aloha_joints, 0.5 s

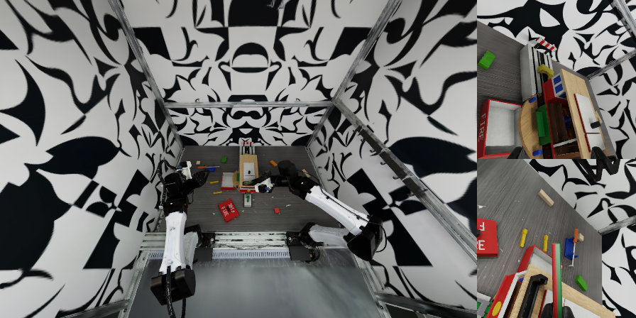R joints 38 69 58 -21 -35 -71, 229 -12 277, 21 87 -44, 68 20 71, 5. L joints 14 43 40 -16 44 -34, 279 250 285, 81 -53 -26, -20 -66 72, 46. Camera -116 79 904, 62 -1 -78, -1 -100 1
[0.243, 0.751, 0.692, -0.278, 0.764, -0.591, 0.50, 0.655, 1.206, 1.015, -0.372, -0.608, -1.247, 0.06]

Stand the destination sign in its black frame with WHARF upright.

[0.002, 0.931, 0.565, 0.318, 1.271, -1.239, 0.51, 0.574, 1.070, 0.547, 0.482, -0.936, -1.537, 0.00]
